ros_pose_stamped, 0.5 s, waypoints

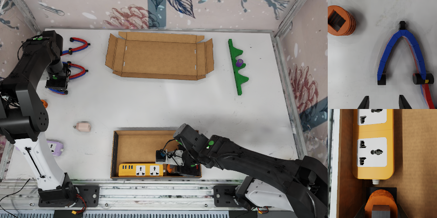R 99 -60 37, -16 48 -87, 99 1 -17, 34. L 408 383 59, -1 21 -98, 100 5 0, 35. Camera -12 -4 847, 38 -2 -92, 0 -100 2
right_pose: {position: {x: 0.0991, y: -0.0598, z: 0.0365}, orientation: {x: -0.693, y: -0.673, z: -0.113, w: 0.234}}
right_gripper: {position: 0.0337}
left_pose: {position: {x: 0.4081, y: 0.3828, z: 0.0595}, orientation: {x: -0.685, y: -0.721, z: -0.070, w: 0.077}}
left_gripper: {position: 0.0350}

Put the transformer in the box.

right_pose: {position: {x: 0.0987, y: -0.0610, z: 0.0346}, orientation: {x: -0.693, y: -0.674, z: -0.107, w: 0.231}}
right_gripper: {position: 0.0488}
left_pose: {position: {x: 0.4082, y: 0.3829, z: 0.0599}, orientation: {x: -0.684, y: -0.721, z: -0.075, w: 0.078}}
left_gripper: {position: 0.0355}
